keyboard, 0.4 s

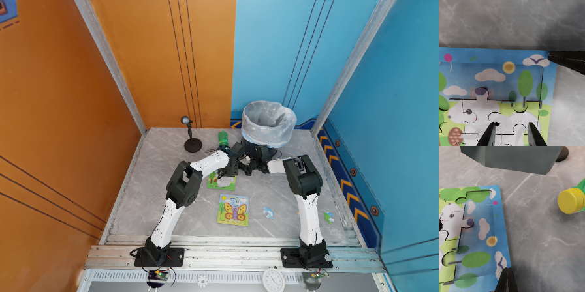R 92 880 573, -83 50 24, 27 -1 96, 0. L 42 861 513, 3 97 22, 100 -1 -8, 29. Camera 897, 0 77 64, 100 1 0

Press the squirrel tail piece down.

R> f1 L> f4 x11
